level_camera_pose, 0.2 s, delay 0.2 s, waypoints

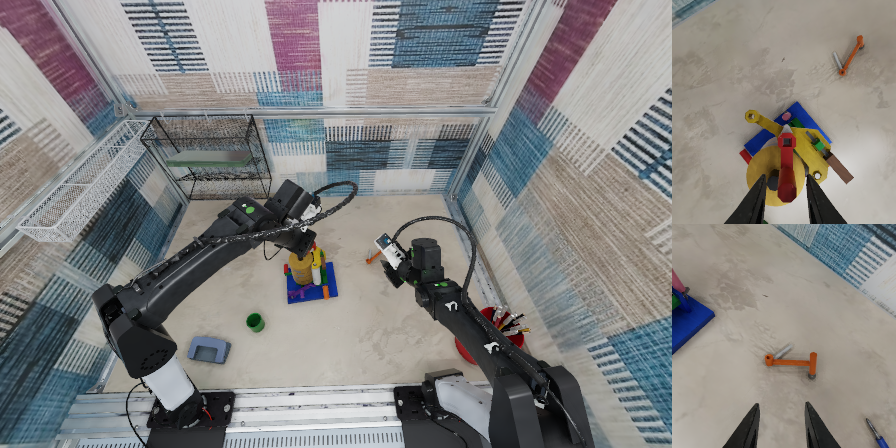R 146 659 393, -36 59 72, 76 -25 60, 31. L -87 561 388, 24 88 41, 86 1 -51, 29. Camera 794, -1 78 62, 100 1 0
R536665348464559572576475560031 L478640347524588541586501449029

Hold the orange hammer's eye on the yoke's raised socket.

R545678357470557577577467555032 L478640347524588541586501448030
